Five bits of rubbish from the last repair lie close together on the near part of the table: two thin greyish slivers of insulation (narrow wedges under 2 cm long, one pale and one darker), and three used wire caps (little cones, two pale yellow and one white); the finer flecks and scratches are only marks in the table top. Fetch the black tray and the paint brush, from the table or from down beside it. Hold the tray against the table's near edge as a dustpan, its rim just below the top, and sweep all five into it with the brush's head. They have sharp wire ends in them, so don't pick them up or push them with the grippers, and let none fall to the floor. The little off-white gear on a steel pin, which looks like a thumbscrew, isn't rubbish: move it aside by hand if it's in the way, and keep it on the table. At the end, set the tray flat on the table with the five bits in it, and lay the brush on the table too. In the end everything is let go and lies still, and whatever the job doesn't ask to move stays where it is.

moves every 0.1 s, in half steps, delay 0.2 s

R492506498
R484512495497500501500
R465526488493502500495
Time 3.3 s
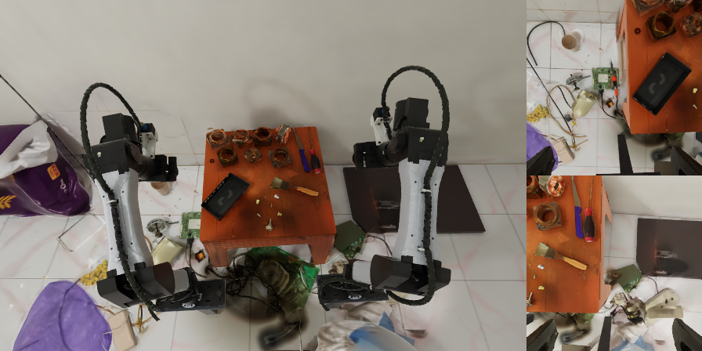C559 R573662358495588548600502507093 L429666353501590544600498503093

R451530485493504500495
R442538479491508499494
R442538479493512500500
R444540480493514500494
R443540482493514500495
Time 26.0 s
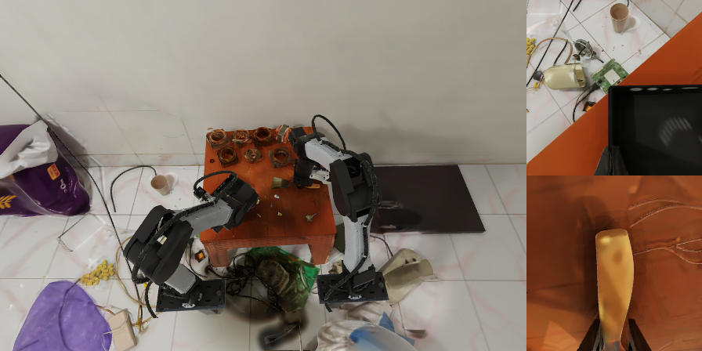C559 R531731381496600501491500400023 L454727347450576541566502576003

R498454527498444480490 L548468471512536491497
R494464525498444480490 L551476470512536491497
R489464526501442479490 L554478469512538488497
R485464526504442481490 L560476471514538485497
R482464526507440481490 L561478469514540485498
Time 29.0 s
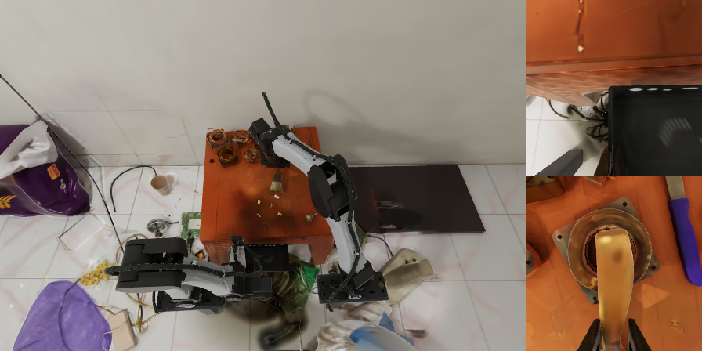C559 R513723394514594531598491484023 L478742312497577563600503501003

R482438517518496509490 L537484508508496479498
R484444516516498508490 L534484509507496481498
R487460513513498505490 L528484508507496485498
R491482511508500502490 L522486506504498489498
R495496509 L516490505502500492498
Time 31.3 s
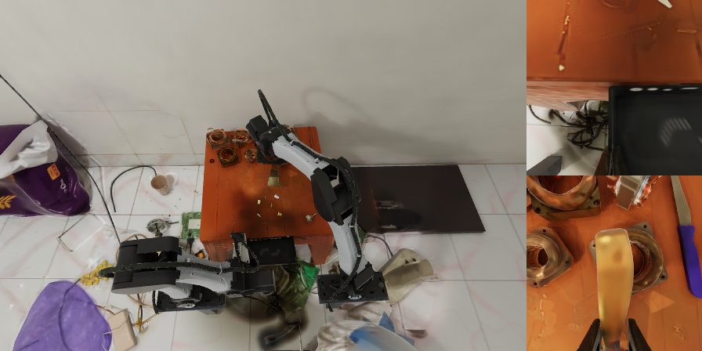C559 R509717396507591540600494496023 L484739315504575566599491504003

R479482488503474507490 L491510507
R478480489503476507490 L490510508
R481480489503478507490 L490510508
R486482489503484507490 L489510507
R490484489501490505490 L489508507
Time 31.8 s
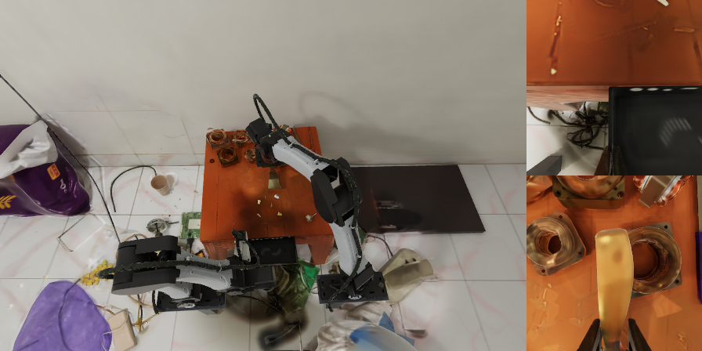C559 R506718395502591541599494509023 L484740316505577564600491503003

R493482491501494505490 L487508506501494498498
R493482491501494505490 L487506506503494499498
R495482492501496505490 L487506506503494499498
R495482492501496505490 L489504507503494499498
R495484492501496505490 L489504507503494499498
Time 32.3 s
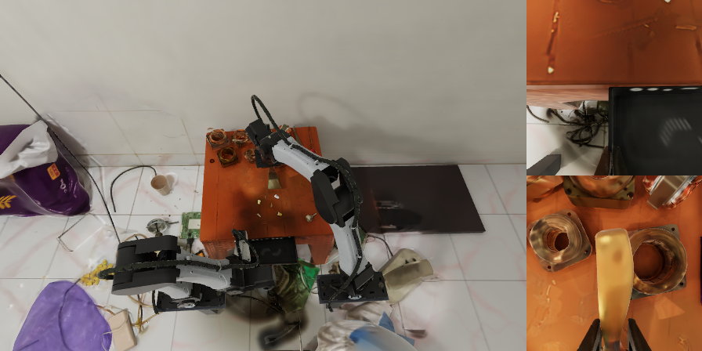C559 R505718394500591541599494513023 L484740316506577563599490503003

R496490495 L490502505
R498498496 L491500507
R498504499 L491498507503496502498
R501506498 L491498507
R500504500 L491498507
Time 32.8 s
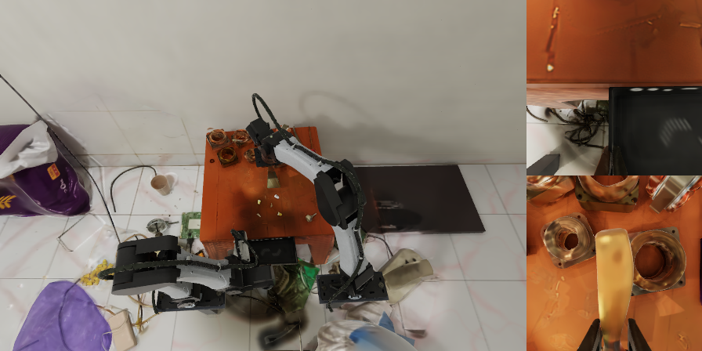C559 R505716394497591542599497514023 L484741316506577563599490503003

L491498507
L491498507
L491498507
L491498507
L491498507
L491498507
R502512501 L494498506
R502522501 L492498505
R503538499 L494498506
R503548499 L493498508
R502544501 L494498506
R499536502 L494498506
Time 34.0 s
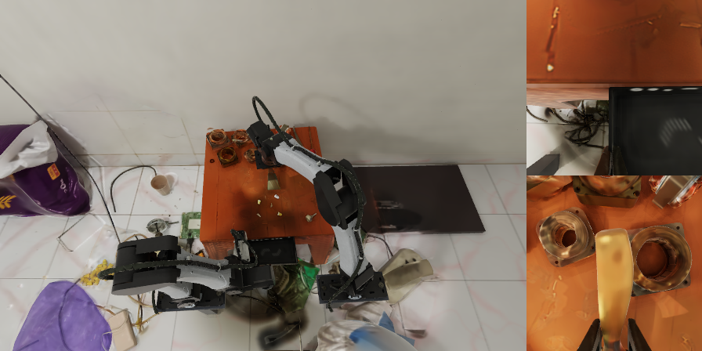C559 R505720393497591541599496514023 L484741316506577563599490503003

R498528487497500501490 L494498506
R500526472493500500490 L494498506
R502524450488502500490 L494498506
R500516437488502500490 L494498506
R504516423484502500490 L494498506
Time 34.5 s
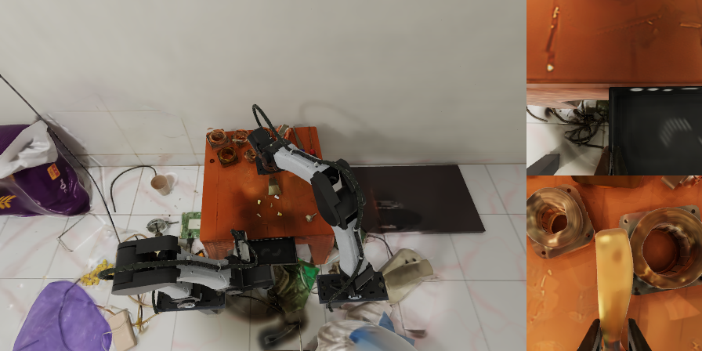C559 R505725390497591540599496515023 L484741316506577563599489503003

R505516419481504500490 L494498506
R509516419481504500490 L494498506
R512516418481506500490 L494498506
R512514418482506499490 L494498506
R510512417484506500490 L494498506
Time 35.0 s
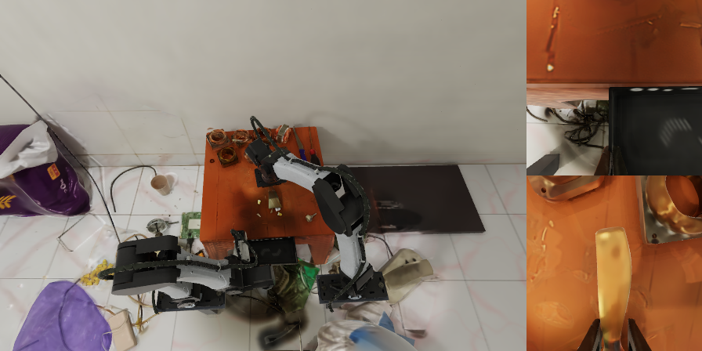C559 R505727376497595533599497517023 L484741316506577563599489503003

R511508420487504499490 L494498506
R512504418491504499490 L494498506
R512502421493506500490 L494498506
R511500423496506500490 L494498506
R509498431497508501490 L494498506
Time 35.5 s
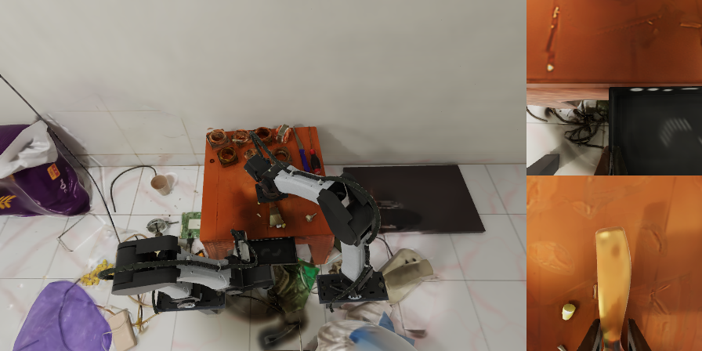C559 R506729360498596526598498518023 L484741316506577563599489503003

R509498435500508500490 L494498506
R510494452500508500490 L494498506
R510490468501508498490 L494498506
R508472498501508498490 L494498506
R508458514502506497490 L494498506
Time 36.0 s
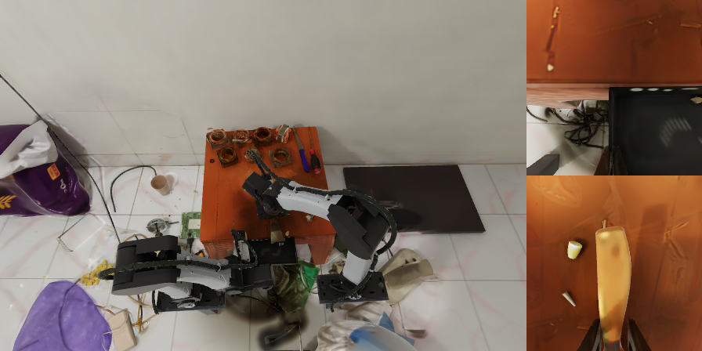C559 R505728348496597525598500518023 L484741316506577563599489504003

R498452538502502497490 L494498506
R481446559504498498490 L494498506
R476464572505494496490 L494498506
R476492572501490491490 L494498506
R476512567498488487490 L494498506
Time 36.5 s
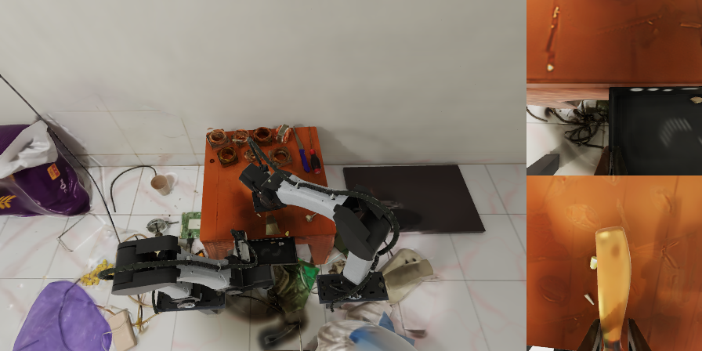C559 R500718356491595530598503518023 L484741316506577563599489504003

R475512569500488488490 L494498506
R470504573502486492490 L494498506
R469502575502486492490 L494498506
R470502573501486494490 L494498506
R473508565500488493490 L494498506
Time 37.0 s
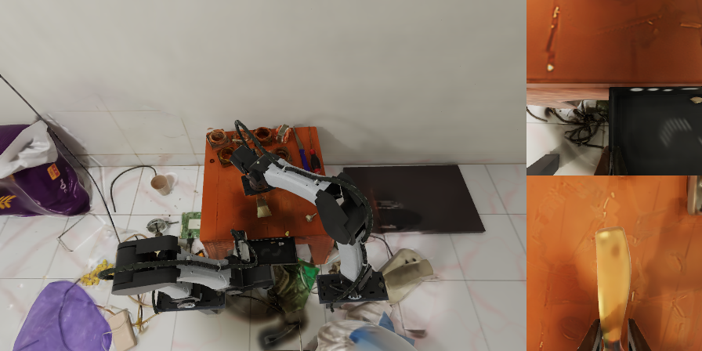C559 R492718370491594532597501526023 L484741316506577563599489504003

R483512548498490492490 L494498506
R487514537497492493490 L494498506
R491514530495494492490 L494498506
R494514529495494492490 L494498506
R496516526496496495490 L494498506
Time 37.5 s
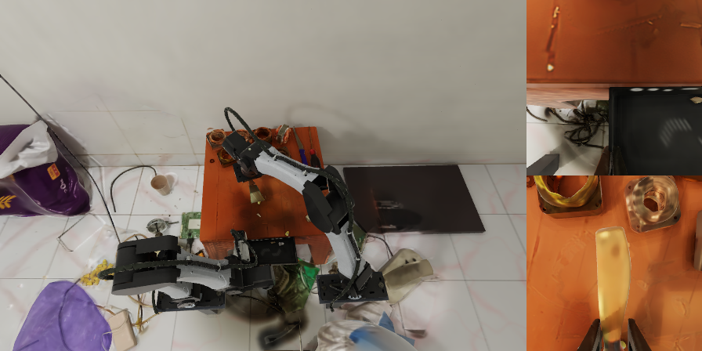C559 R486716381489593535595499532023 L484741316506577563599489504003

R502518520494496494490 L494498506
R502518515494498494490 L494498506
R499518518496498495490 L494498506
R500518516496498495490 L494498506
R500518519496498495490 L494498506
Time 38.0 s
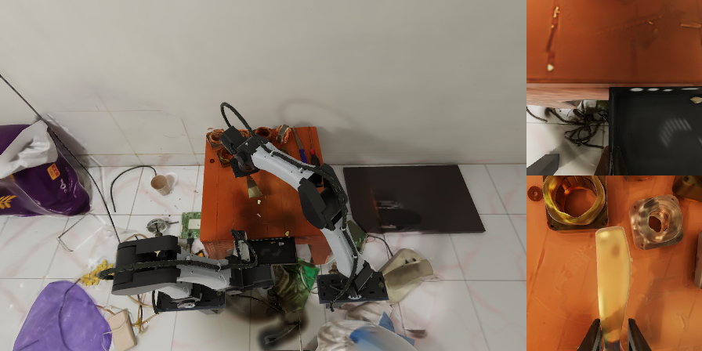C559 R483716385488593536594499534023 L484741316506577563599489504003

R501518517496498495490 L494498506
R504518512494500494490 L494498506
R508520507493500496490 L494498506
R509520505493502496490 L494498506
R510520503493502496490 L494498506
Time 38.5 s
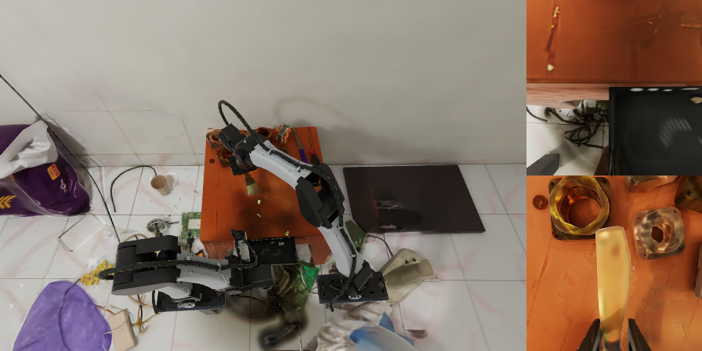C559 R482716387488593536593498536023 L484741316506577563599489504003

R510520503493502496490 L494498506
R508518502495502497490 L494498506
R504512500 L494498506
L494498506
L494498506
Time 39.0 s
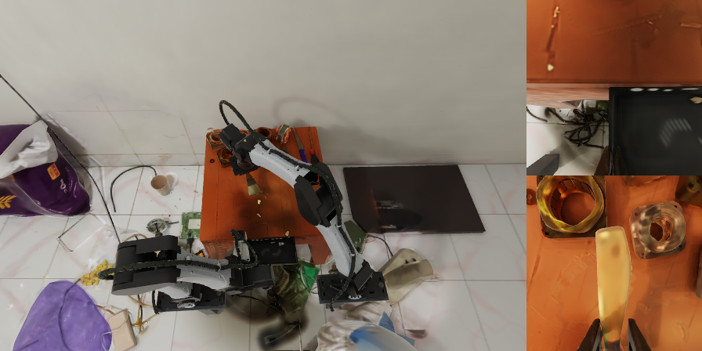C559 R484718387490594533594497535023 L484741316506577563599489504003

L494498506
L494498506
L494498506
L494498506
R499506502504500500490 L494498506
R499512502508500502490 L494498506
R499528502514500504490 L494498506
R502536501519502504490 L494498506
R500516504519502507490 L494498506
R490486513523502512490 L494498506
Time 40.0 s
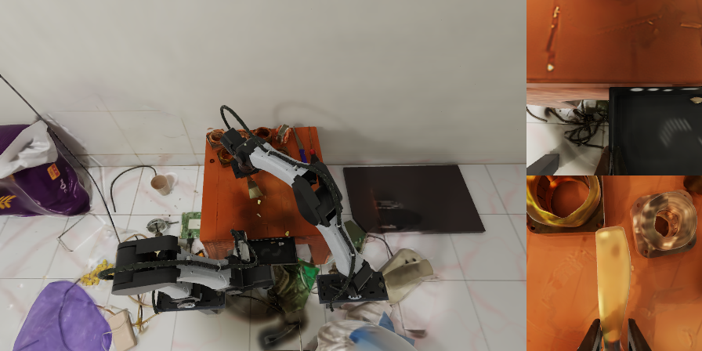C559 R485728386492594533594496534023 L484741316506577563599489504003

R491476499518502509490 L494498506
R497480486515502507490 L494498506
R503484464509502505490 L494498506
R508490444502502504490 L494498506
R513496428497502501490 L494498506
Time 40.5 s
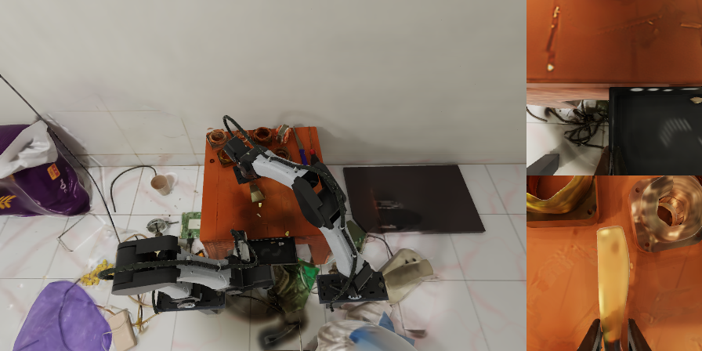C559 R485728385489592538594497534023 L484741316506577563599489504003

R517494426497502501490 L494498506
R518492427497502501490 L494498506
R520490428496504502490 L494498506
R519488430 L494498506
R517486429 L494498506
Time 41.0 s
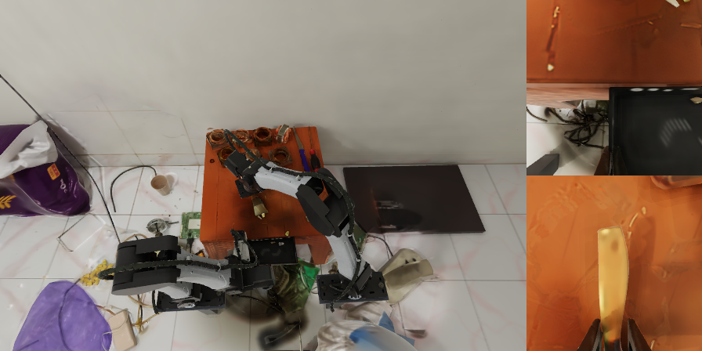C559 R489731369492594533593496535023 L484741316506577563599489504003

R517484429501504505490 L494498506
R516482430504504505490 L494498506
R517480433506504506490 L494498506
R520480432508504507490 L494498506
R520480444509506505490 L494498506
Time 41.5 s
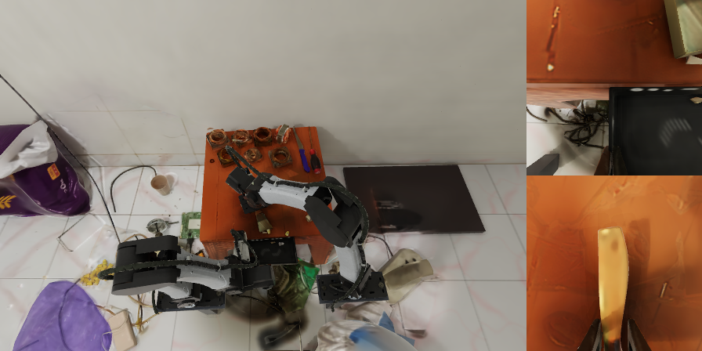C559 R492732355492595530593496536023 L484741316506577563599489504003

R518482455509506505490 L494498506
R512470479509506505490 L494498506
R512460496507506504490 L494498506
R524444514508514502490 L494498506
R537434524506520501490 L494498506
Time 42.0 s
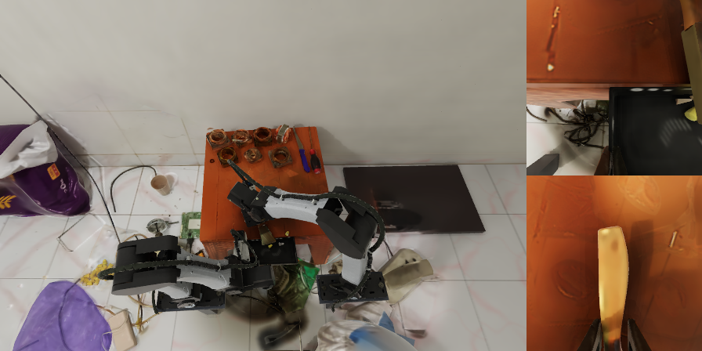C559 R494730346490595531593498536023 L484741316506577563599489504003

R558438532508532502490 L494498506
R580450538506542501490 L494498506
R594468533505548499490 L494498506
R600480527504550498490 L494498506
R602488521505550496490 L494498506
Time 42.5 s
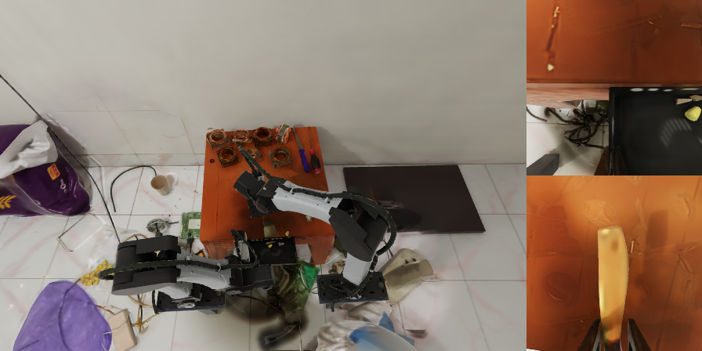C559 R502722352495594533598499518023 L484741316506577563599489504003

R596490515503546495490 L494498506
R578490510503538495490 L494498506
R566490507504532498490 L494498506
R559490503504528498490 L494498506
R556490501504524498490 L494498506
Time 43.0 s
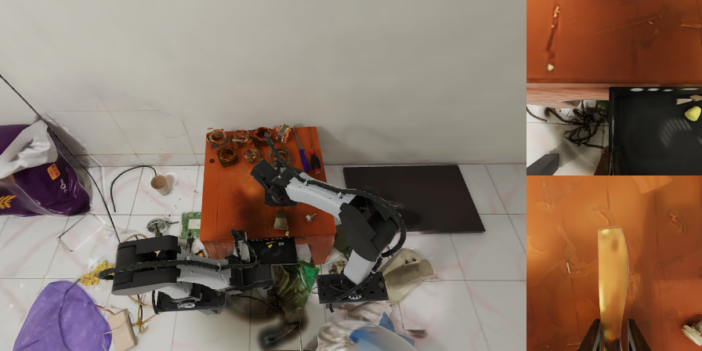C559 R515721358504594533600498492023 L484741316506577563599489504003

R550490502505520496490 L494498506
R545492499503518495490 L494498506
R539492498503514495490 L494498506
R537492497503514495490 L494498506
R537492497505512496490 L494498506
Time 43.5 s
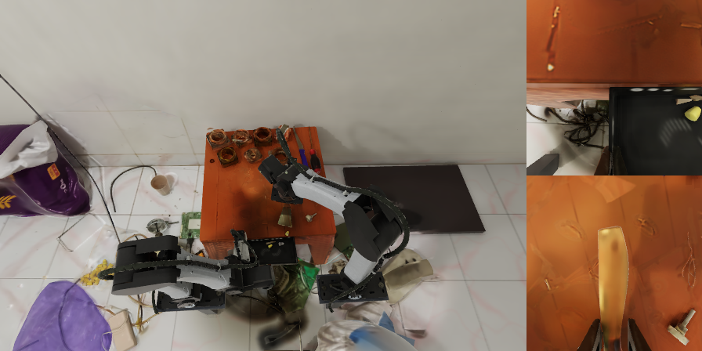C559 R521721360508594532598499481023 L484741316506577563599489504003

R537492497505514496490 L494498506
R535492496505512496490 L494498506
R529490494505510496490 L494498506
R526490492503506495490 L494498506
R523490493503504495490 L494498506
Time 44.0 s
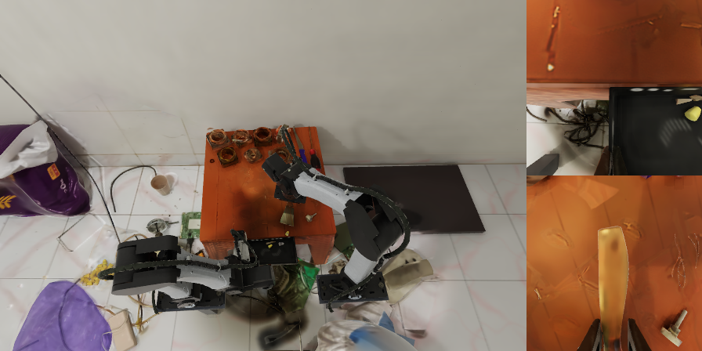C559 R523721360509594532597498476023 L484741316506577563599489504003

R521490492505504496490 L494498506
R520490493505504496490 L494498506
R520490493505504496490 L494498506
R517492494 L494498506
R512498496 L494498506
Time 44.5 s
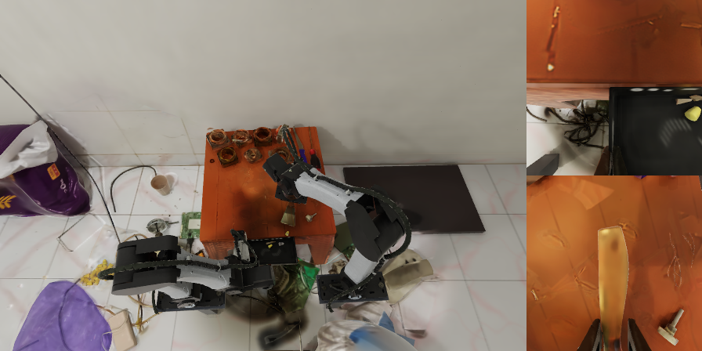C559 R525720360510594533597498475023 L484741316506577563599489504003

R507502497 L494498506
R504502498 L494498506
L494498506
L494498506
L494498506
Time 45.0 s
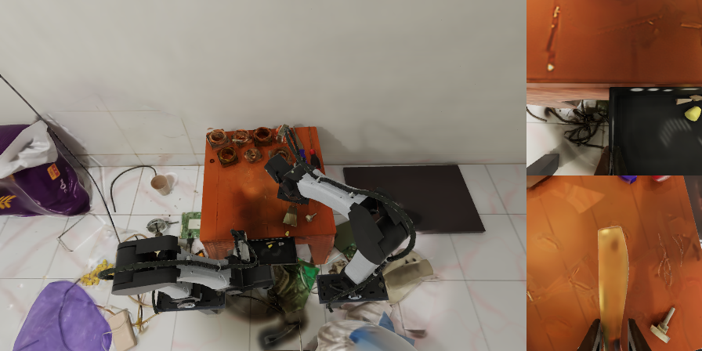C559 R526720359512593533596497474023 L484741316506577563599489504003

L494498506
R499506502504500500490 L494498506
R499512502509500496490 L494498506
R497522505519500495490 L494498506
R493526512527500493490 L494498506
R487524513528498496490 L494498506
R483518520524500498490 L494498506
R482508517520500502490 L494498506
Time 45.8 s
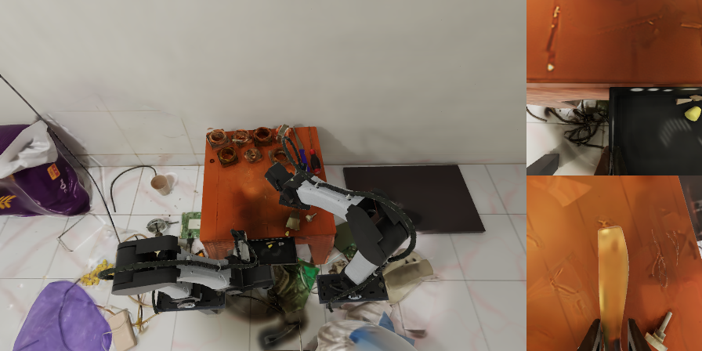C559 R529726357518590539596492474023 L484741316506577563599489504003

R481504512514500504490 L494498506
R478506487508500502490 L494498506
R472504469506500501490 L494498506
R469502454 L494498506
R474502447 L494498506
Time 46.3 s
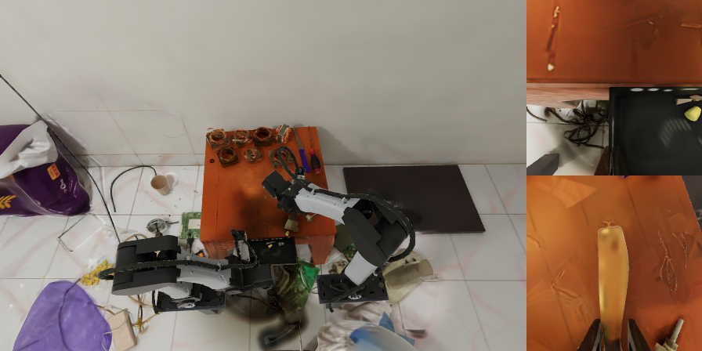C559 R526727356518587545596494473023 L484741316506577563599489504003

R485498456 L494498506
R494492468 L494498506
R502470489 L494498506
R505450503 L494498506
R503438511 L494498506
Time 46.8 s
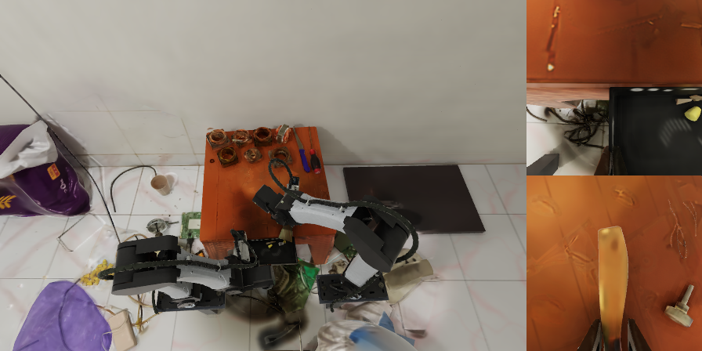C559 R523726348517587546596495473023 L484741316506577563599489504003

R497434517 L494498506
R500456512 L494498506
R501476505 L494498506
R501490503 L494498506
R497490505 L494498506
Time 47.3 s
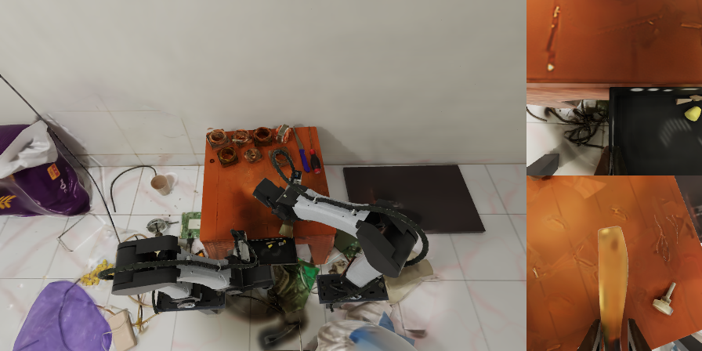C559 R523719349517587546596496472023 L484741316506577563599489504003

R493488508 L494498506
R492488509 L494498506
R492490509 L494498506
R494496506 L494498506
R499500502 L494498506
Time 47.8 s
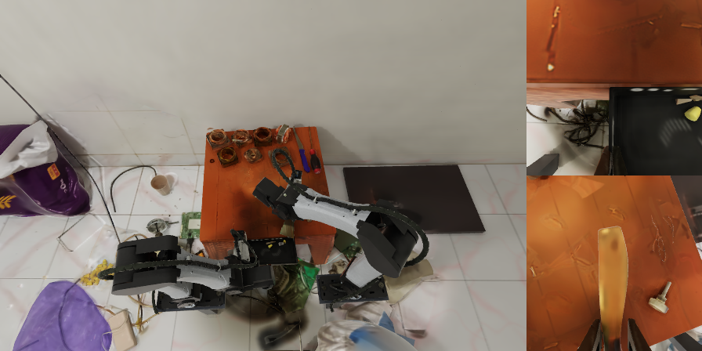C559 R523717350517587546596496473023 L484741316506577563599489504003

L494498506
L494498506
L494498506
L494498506
R500502507499506502490 L495496501
R502504513499510502490 L494494499
R507506527498524503490 L493486491504500505498
R512510535495534504490 L493476484503502507498
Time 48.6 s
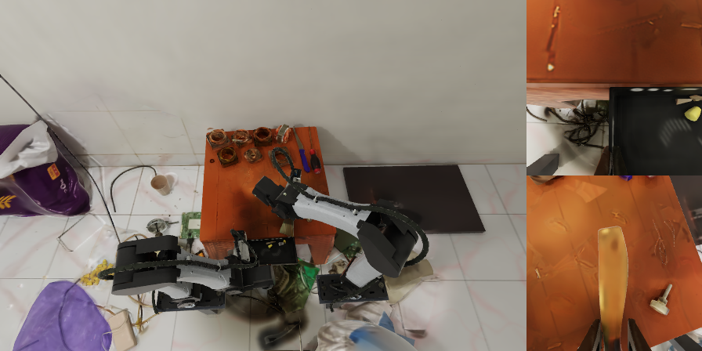C559 R522717351517587547596496472023 L484741316506577563599489504003

R515514542494544506490 L496460484504504505498
R516518540493548508490 L508448484
R515522537492552509490 L514436488
R514524534492554509490 L515432490
R513524529491554511490 L514440504497506501498
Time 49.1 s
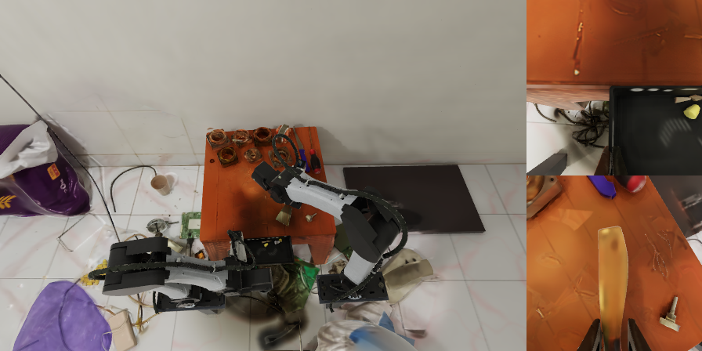C559 R524718362527588540586497449023 L481735315503576565600492506003

R513524522489554510490 L513448517496508502498
R512526514489554510490 L512468538495508504498
R511526509488554509490 L517482550494514506498
R511528504488554509490 L525492559493520503498
R512528503488556509490 L541496564492526498498
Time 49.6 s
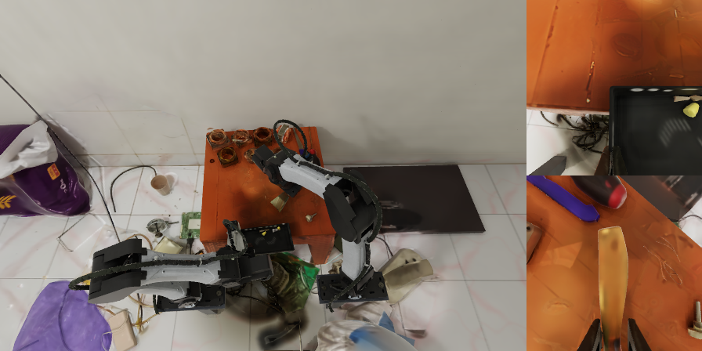C559 R526720371533590530565501424023 L478727323496574567599493513003

R512530503488556509490 L551500566491530495498
R512528500486554508490 L558502563490532494498
R508524491487540506490 L562502540491532492498
R508532484484534511490 L569498537493532489498
R507540481485530514490 L572494536495530485498
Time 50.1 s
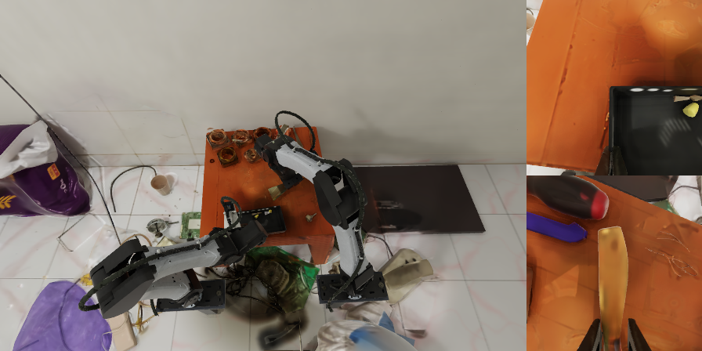C559 R527724378535592517538502407023 L475728338491575565599499515003

R505540484485526514490 L567496533495528485498
R501542487486518515490 L565498520497526486498
R495540485488512516490 L564500510497528486498
R494538487491508515490 L561502507496526488498
R496542484489506514490 L556504503496524488498
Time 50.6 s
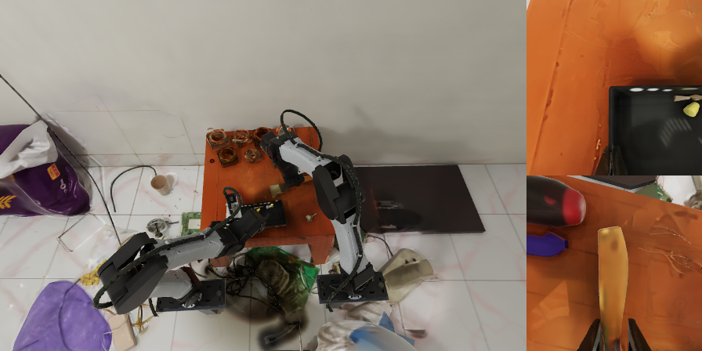C559 R529728378531595510528501404023 L476729343493575566599497513003

R498540480488504512490 L554504500495524490498
R498540480489502510490 L550506498493522489498
R498540480489502510490 L550508495492522490498
R499536478489500507490 L548508494492522490498
R498530480490500505490 L547508491493522491498
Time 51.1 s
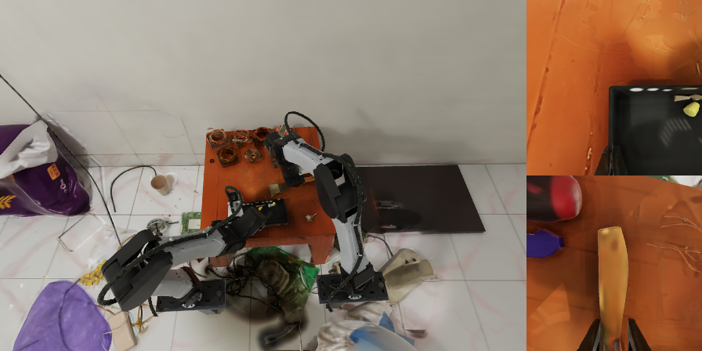C559 R528731379525596508525502403023 L478730345495575566599496512003

R498528480490500505490 L546508490493522491498
R499526478491500504490 L544508489492522493498
R501526475489500503490 L544508489492522493498
R503524476489500503490 L542508488492522493498
R502520478489500503490 L542508488492522493498
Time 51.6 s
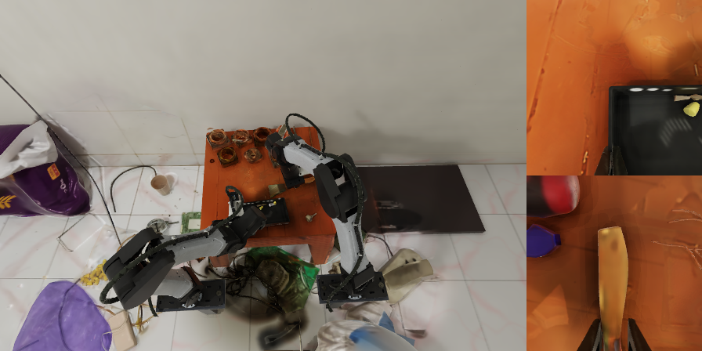C559 R528733379523597509525503403023 L478730345496574567599495512003

R502520478489500503490 L538508488492520493498
R502516480490502501490 L531506488492516493498
R501512487493502500490 L522504490494512494498
R502510489 L513502494495506497498
R502508489 L508502495
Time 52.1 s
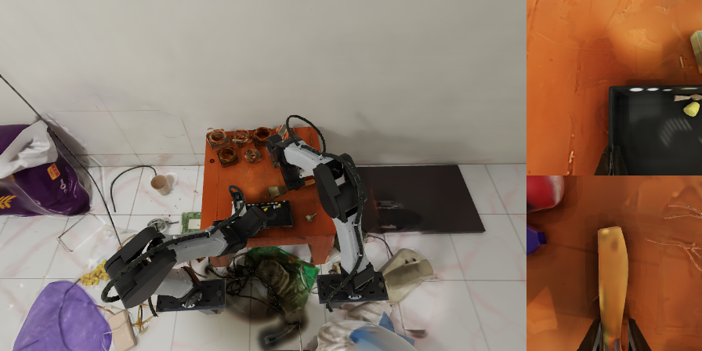C559 R528734377522597506525500403023 L482731345502576565600494504003

R502508492 L506502494
R502506492 L505502496
R504506493 L505502496
R504506493 L502502497
R506504494
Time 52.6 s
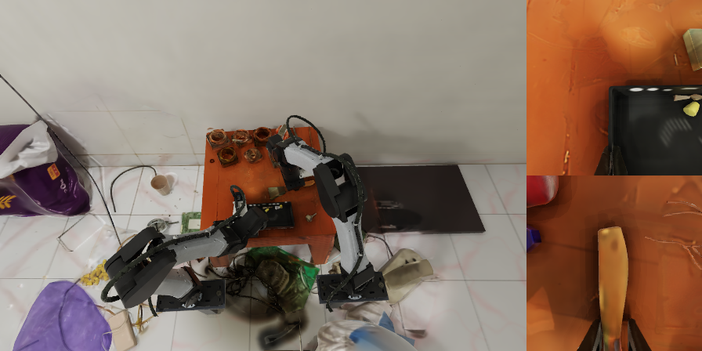C559 R528735377521598505525500403023 L483731345503576565600493503003

R506504494
R505502496
R505502496
R505502496
R505502496
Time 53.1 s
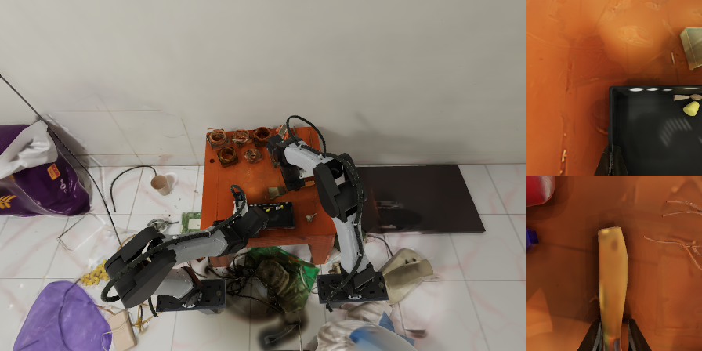C559 R528735377521598505524499403023 L483731344504576565600493503003

R505502496
R505502496
R505502496
R505502496
R505502496
R505502496499498497518 L498502499499500502516
R504502498499498497518 L498502499499500502516
R504502498498498499516 L496498502502500501512
R496500507 L499494506
R493500508 L499494506
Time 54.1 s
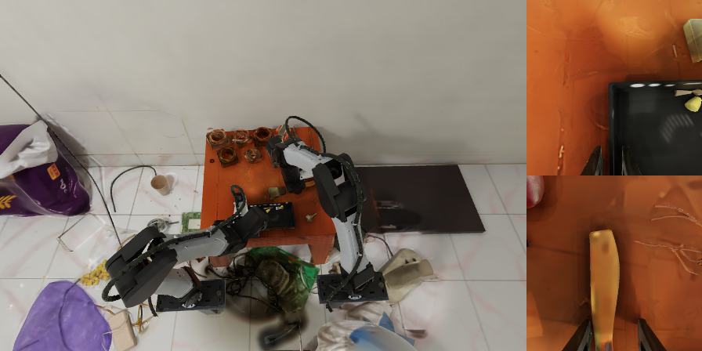C559 R529735375524597503525497403039 L483732343504578562600492503018

R493502508 L499494506
R493496508 L496488502
R493490508 L497484498
R493474508 L496468491
R493458508 L496456484
R493428508 L495434478504496500500
R487400513506500506500 L495418478504494500500
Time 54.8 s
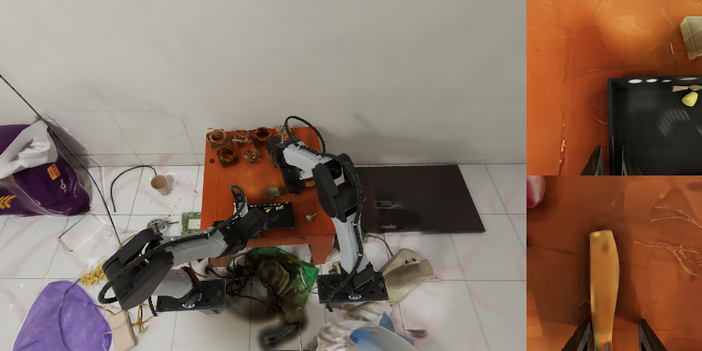C559 R530735374525597502525495403039 L483729341505578562600492501018

R483378520511500509500 L491408480503494502500
R485366517511500509500 L484408481502494504500
R487376511511500509500 L478428482500494507500
R489388507511500509500 L477448484500494507500
R490412505513500510500 L477472491499494509500
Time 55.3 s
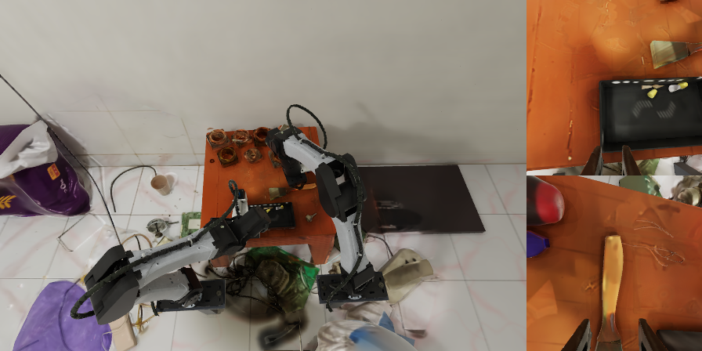C559 R529723376526596499525492403039 L486712338508576564599489501018

R490428505513500510500 L481486496500494507500
R487436511516500512500 L487488502504494505500
R485438517518500513500 L494486506506496501500
R483440520520500514500 L498486508507496500500
R483440520520500514500 L498486508505496499500
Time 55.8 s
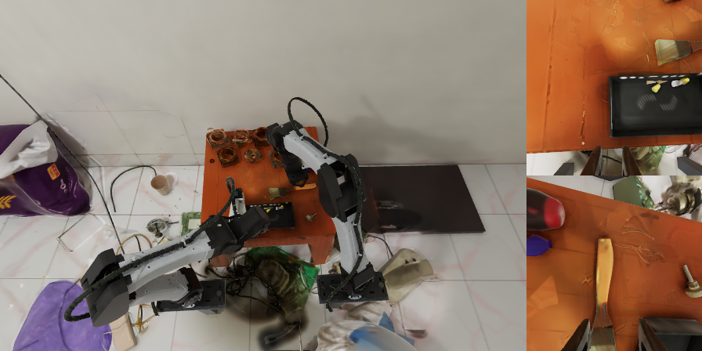C559 R530720374528596495524488404039 L483711335504578562600493502018

R485444517519500511500 L500486507505498499500
R488460512514500508500 L500488504
R494484506507500504500 L501494503
R497502501
R498508499
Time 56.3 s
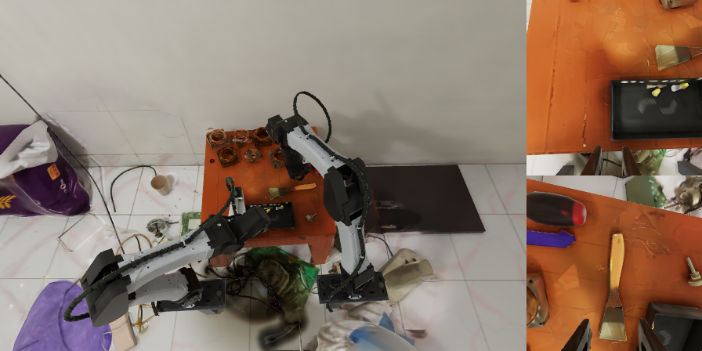C559 R529711377522597505525499403039 L483709336504577564600493503018

R498508499
R500508500
R500508500
R500508500
R500508500
R500506500
R500506500
R500504500
R501504498
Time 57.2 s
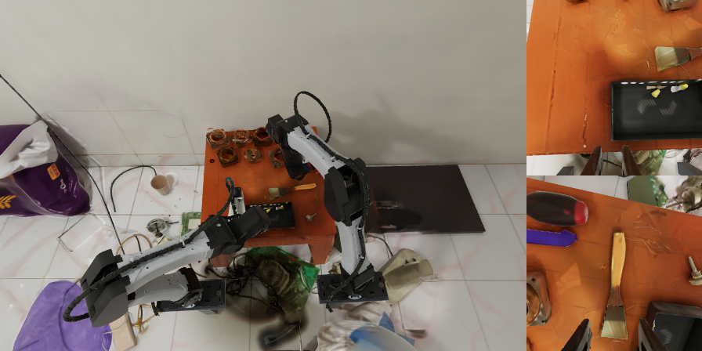C559 R528711377522597505525499403039 L483709336503577564600493503018

R501504498
R500504500
hold
hold
hold
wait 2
